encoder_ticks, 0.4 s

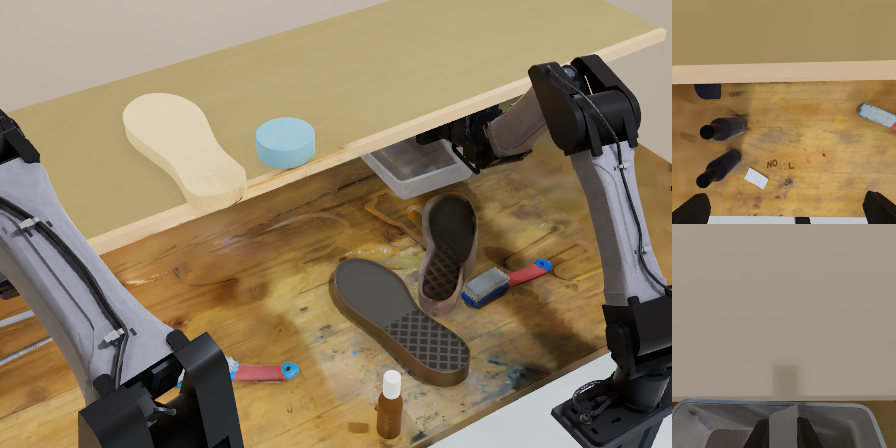R joints -10 132 78 40 -10 -3, 619 -386 105, 97 0 -23, 0 -100 -1, 18. L joints 13 77 98 -85 6 12, 272 360 310, 44 1 -90, 1 -100 -1, 92. Camera -364 356 854, 66 -39 -64, -51 -86 0
1936,3546,2939,2507,1936,2017,18,2199,2920,3162,1084,2117,2182,92

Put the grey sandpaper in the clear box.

1939,3588,3000,2350,1960,2000,13,2199,2920,3162,1084,2117,2182,92
